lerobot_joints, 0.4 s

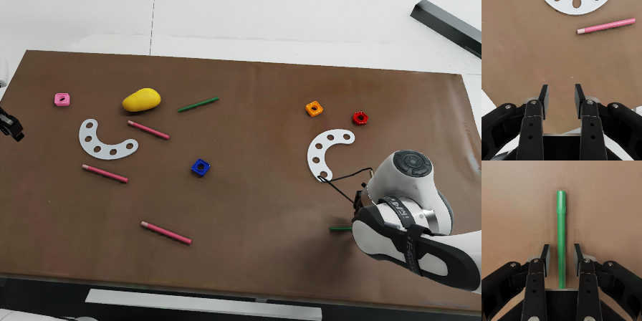R joints 23 -19 -9 -164 -4 143 105, 332 -313 23, -2 -1 -100, -100 -7 2, 33. L joints -8 -19 21 -126 7 108 38, 435 557 239, 0 0 -100, -44 -90 0, 34. Camera 14 -5 929, 48 2 -87, 6 -100 1
{"right_j1.pos": 23.1, "right_j2.pos": -19.3, "right_j3.pos": -9.2, "right_j4.pos": -163.6, "right_j5.pos": -4.2, "right_j6.pos": 142.8, "right_j7.pos": 104.9, "right_grip.pos": 38, "left_j1.pos": -8.4, "left_j2.pos": -19.1, "left_j3.pos": 20.9, "left_j4.pos": -126.5, "left_j5.pos": 7.2, "left_j6.pos": 108.2, "left_j7.pos": 37.9, "left_grip.pos": 39}

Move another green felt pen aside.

{"right_j1.pos": 23.3, "right_j2.pos": -18.1, "right_j3.pos": -9.5, "right_j4.pos": -165.0, "right_j5.pos": -3.8, "right_j6.pos": 146.8, "right_j7.pos": 104.1, "right_grip.pos": 38, "left_j1.pos": -8.4, "left_j2.pos": -19.1, "left_j3.pos": 20.9, "left_j4.pos": -126.5, "left_j5.pos": 7.2, "left_j6.pos": 108.2, "left_j7.pos": 37.9, "left_grip.pos": 38}
